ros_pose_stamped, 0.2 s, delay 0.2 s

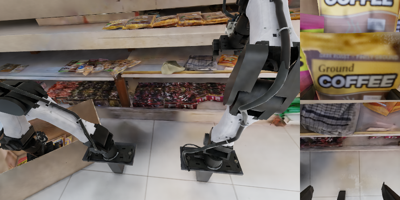R 278 -262 486, 48 -2 -88, -3 -100 1, 92. L 5 585 76, 16 16 -98, 60 -80 -3, 91. Camera -264 -36 736, 74 14 -66, 12 -99 -7
right_pose: {position: {x: 0.2781, y: -0.2625, z: 0.4864}, orientation: {x: 0.969, y: -0.014, z: 0.246, w: 0.007}}
right_gripper: {position: 0.0918}
left_pose: {position: {x: 0.0053, y: 0.5846, z: 0.0762}, orientation: {x: -0.943, y: -0.315, z: -0.099, w: 0.050}}
left_gripper: {position: 0.0908}

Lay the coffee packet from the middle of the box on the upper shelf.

right_pose: {position: {x: 0.2782, y: -0.2624, z: 0.4864}, orientation: {x: 0.969, y: -0.014, z: 0.246, w: 0.006}}
left_pose: {position: {x: 0.0062, y: 0.5732, z: 0.0587}, orientation: {x: -0.943, y: -0.319, z: -0.093, w: 0.024}}
left_gripper: {position: 0.0913}
